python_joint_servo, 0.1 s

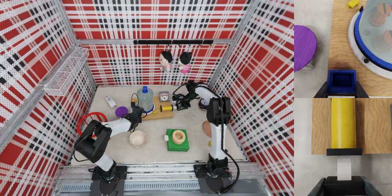R joints 6 129 110 -69 -30 -89, 434 -174 75, -3 50 -86, 100 9 1, 52. L joints -31 89 43 -5 -25 -28, 358 172 68, 71 7 -71, 10 -100 0, 38. Camera -140 91 837, 66 -2 -75, -2 -100 1
right.servo_j([0.103, 2.249, 1.919, -1.202, -0.527, -1.550])
right.gripper.move(0.052)
left.servo_j([-0.544, 1.560, 0.758, -0.080, -0.442, -0.481])
left.gripper.move(0.038)

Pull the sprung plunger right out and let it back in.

right.servo_j([0.019, 2.277, 1.964, -1.282, -0.519, -1.657])
right.gripper.move(0.040)
left.servo_j([-0.545, 1.559, 0.757, -0.082, -0.443, -0.483])
left.gripper.move(0.026)
